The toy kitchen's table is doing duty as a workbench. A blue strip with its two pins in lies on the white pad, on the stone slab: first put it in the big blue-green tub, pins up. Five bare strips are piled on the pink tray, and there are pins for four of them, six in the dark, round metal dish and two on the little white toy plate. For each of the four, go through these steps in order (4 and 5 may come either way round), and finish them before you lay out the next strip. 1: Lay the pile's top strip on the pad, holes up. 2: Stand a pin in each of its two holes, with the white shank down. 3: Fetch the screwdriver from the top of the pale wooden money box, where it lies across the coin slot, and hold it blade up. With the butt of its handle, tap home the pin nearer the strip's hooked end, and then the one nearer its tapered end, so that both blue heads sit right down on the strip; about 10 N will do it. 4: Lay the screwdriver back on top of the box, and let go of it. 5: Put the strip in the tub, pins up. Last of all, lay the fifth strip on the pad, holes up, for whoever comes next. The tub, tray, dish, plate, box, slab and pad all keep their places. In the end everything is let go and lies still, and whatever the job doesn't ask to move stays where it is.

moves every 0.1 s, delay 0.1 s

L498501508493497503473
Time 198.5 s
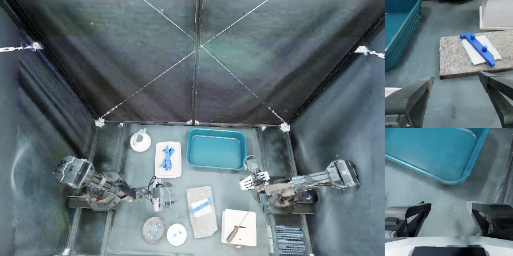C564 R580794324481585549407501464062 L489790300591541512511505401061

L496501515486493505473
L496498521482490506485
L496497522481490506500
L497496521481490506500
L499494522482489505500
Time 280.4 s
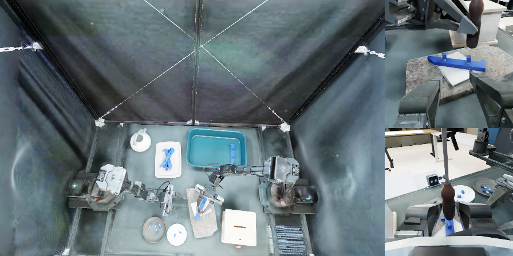C564 R516789276454536419587501451023 L503798290598517486486502401033

R501510502
R501509501
R501508500
R501507500
R501507500
R501507500
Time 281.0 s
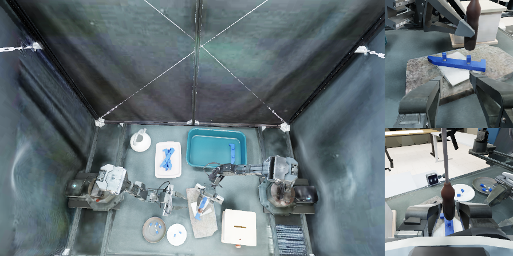C564 R516790277454536419587500451023 L503798290598517486486502401033

R500505500
R500503500
hold
hold
hold
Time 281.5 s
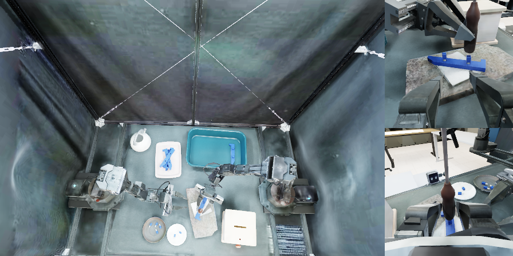C564 R517792277455537419587499451023 L503798290598517486486502401033

R501503500
R502506500500500499490
R502505500
R501506500
R501507500
R501506500
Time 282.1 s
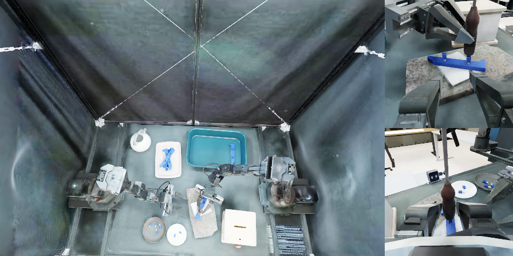C564 R517794277456537419588499452023 L503798290598517486486502401033

R502506500
R503506500
R504508501
R505509501
R506511501
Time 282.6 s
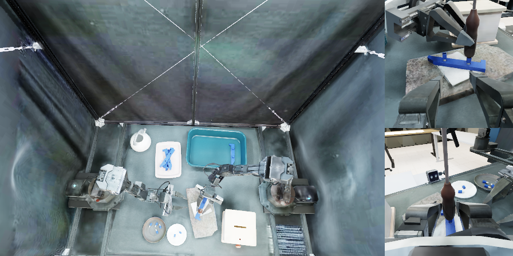C564 R517794277455536418587499452023 L503798290598517486486502401033

R506511501
R506511501
R506511501
R506512501
R507514502
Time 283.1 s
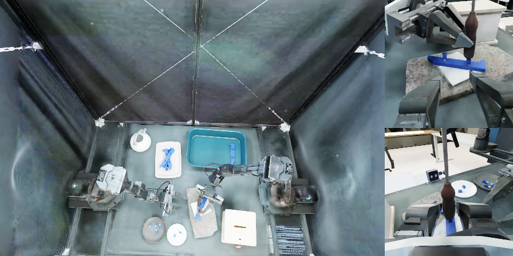C564 R517795277454535418587500451023 L503798290598517486486502401033

R508515502501501497490
R508516502501501497490
R508516502502500497490
R508516502502500496490
R508516502502500496490
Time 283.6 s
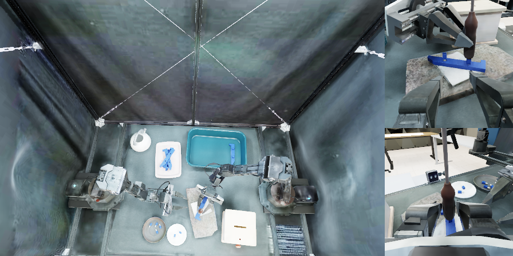C564 R517795277453533418587501451023 L503798290598517486486502401033

R508516502502500496490
R508516502502500496490
R508515502502500496490
R508515502502500495490
R508515502502500495490
R503498500502500495490
R497480499502500495490
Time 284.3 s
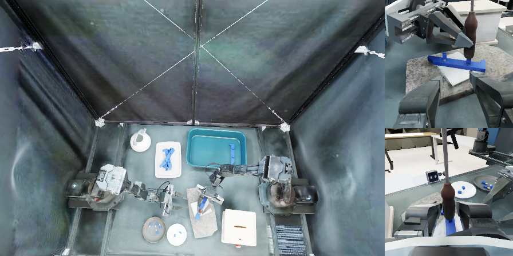C564 R517795277454534418587499450023 L503798290598517486486502401033

R499483504503499498490
R500485508502499502490
R503491511
R502491512
R503492511
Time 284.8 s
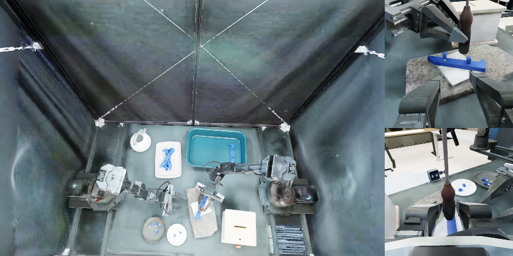C564 R519793280455537419587497451023 L503798290598517486486502401034

R503493509
R503494506
R503494506
R503494505
R503494505
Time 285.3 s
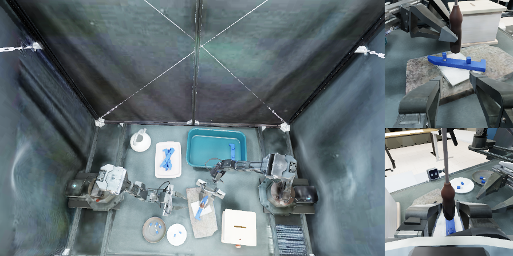C564 R520793284455537419587496451023 L503798290598517486486502401033

R503494505
R503494505
R504495505
R504495504
R504495504
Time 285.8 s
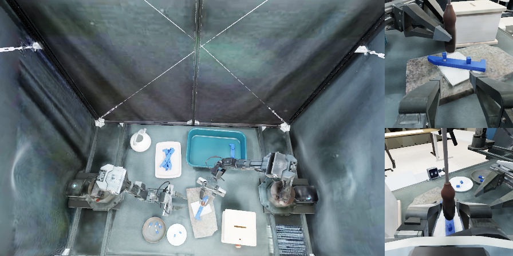C564 R520792286455537419587497451023 L503798290598517486486502401033

R503495504
R503495504
R504496504
R503496504
R504496504
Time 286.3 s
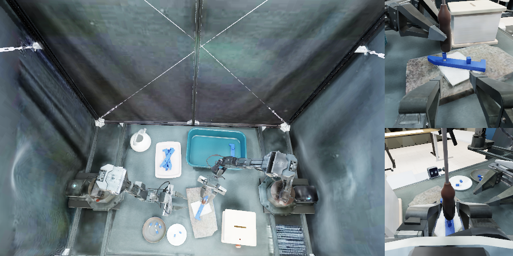C564 R521792288455537419587497451023 L503798290598517486486502401034

R503496503
R503496501
R502496500
R502496499
R501495500
R501495500
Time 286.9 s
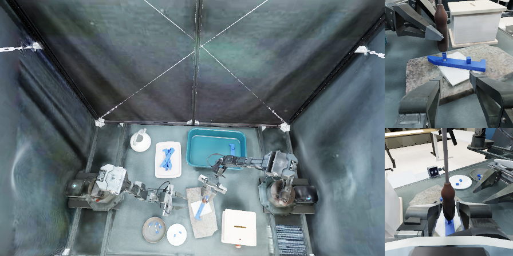C564 R522792289455537419587497451023 L503798290598517486486502401033

R501496500
R501498499
hold
hold
hold
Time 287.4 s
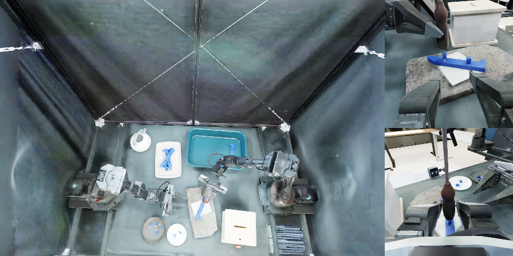C564 R522791289455537419587498451023 L503798290598517486486502401034

hold
R500504500
R500508500500500499490
R500510500
R500510500
R500511500
R500512500
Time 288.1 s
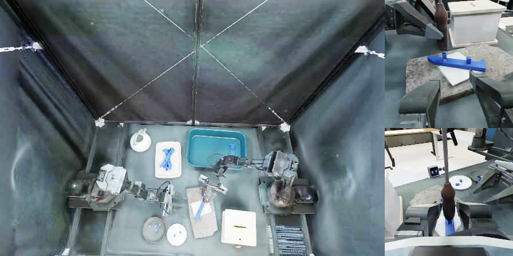C564 R522792289455537419587499451023 L503798290598517486486502401034

R500511501
R501511501
R502511501
R502511500
R503512500
